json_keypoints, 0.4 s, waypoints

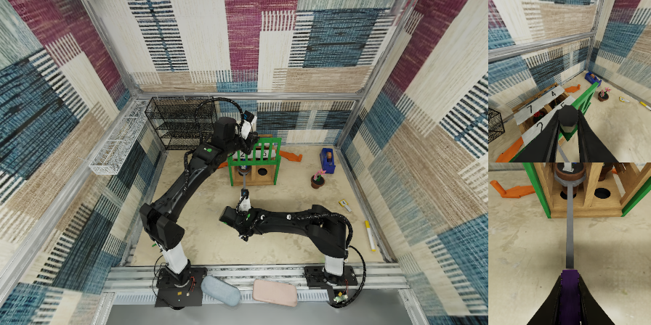R 260 44 88, 73 2 -69, 0 -100 -3, 21. L 433 -4 382, 67 -66 -35, -70 -72 1, 22. Camera -124 30 897, 64 1 -77, -1 -100 -2
{"right": {"points": [173.3, 41.5, 170.7, 260.4, 64.5, 88.8, 260.3, 23.5, 87.4]}, "left": {"points": [353.2, 74.4, 424.6, 418.6, -19.3, 382.4, 448.0, 10.8, 381.9]}}

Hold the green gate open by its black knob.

{"right": {"points": [182.0, 39.2, 167.2, 266.4, 55.3, 82.9, 266.8, 35.3, 81.8]}, "left": {"points": [353.4, 74.9, 424.7, 426.3, -11.4, 383.0, 440.3, 2.9, 382.7]}}
